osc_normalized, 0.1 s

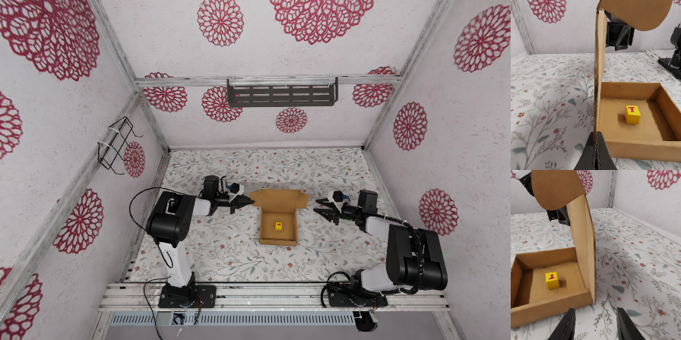R 300 -198 129, 39 89 -22, 92 -39 4, 39. L 336 71 110, 0 -99 -14, -100 0 -3, 2. Camera -126 41 891, 63 1 -78, -1 -100 -2

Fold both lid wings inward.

[-0.002, -0.001, -0.012, 0.007, 0.005, 0.025, 0.14, 0.000, 0.000, 0.000, 0.000, 0.000, 0.000, 1.00]
